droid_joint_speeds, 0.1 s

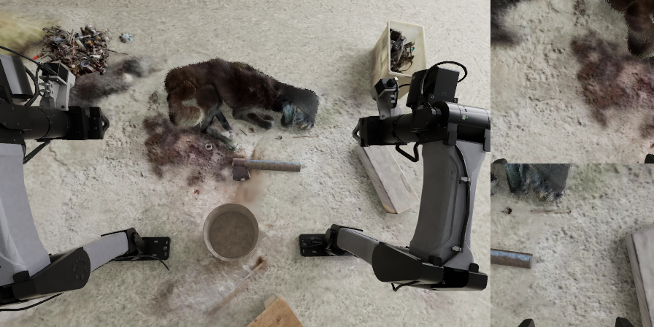R joints -11 75 93 -83 -5 -13, 270 -342 286, 41 2 -91, 6 -100 0, 55. L joints 11 76 100 -84 6 10, 277 352 319, 50 0 -87, 1 -100 0, 92. Camera -8 1 818, 34 -4 -94, -2 -100 4

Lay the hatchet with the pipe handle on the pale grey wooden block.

[0.20, 0.09, -0.10, 0.00, -0.03, -0.14, 0.42, 0.00, 0.00, 0.00, 0.00, 0.00, 0.00, 0.00]
